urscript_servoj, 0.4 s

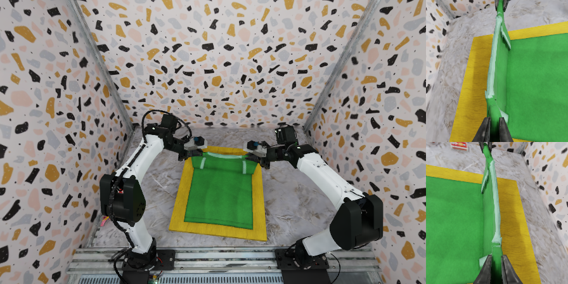R joints 14 87 73 -36 -40 -57, 351 -105 228, 33 74 -59, 94 -20 27, 11. L joints -11 102 92 -57 47 77, 370 105 231, 13 -78 -62, -97 3 -25, 11. Camera -124 60 878, 65 -2 -76, -1 -100 1
servoj([0.2453, 1.5171, 1.2659, -0.6220, -0.6920, -0.9907]) # right
rq_move(224) # right
servoj([-0.1990, 1.7756, 1.6137, -0.9894, 0.8125, 1.3402]) # left
rq_move(224) # left

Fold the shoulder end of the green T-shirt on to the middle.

servoj([0.3611, 1.1302, 0.7710, -0.2040, -0.5699, -1.0967]) # right
rq_move(255) # right
servoj([-0.2192, 1.3871, 1.0661, -0.5570, 0.8209, 1.4364]) # left
rq_move(255) # left
